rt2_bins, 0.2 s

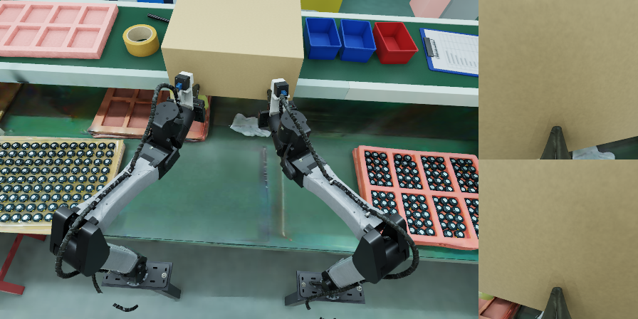R 447 -68 399, 97 25 3, 25 -97 2, 0. L 451 140 398, 98 -21 3, -21 -98 -2, 0. Camera -115 0 977, 51 1 -86, 6 -100 3

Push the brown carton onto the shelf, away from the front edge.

0 150 126 123 126 130 125 255 148 131 123 128 131 131 255
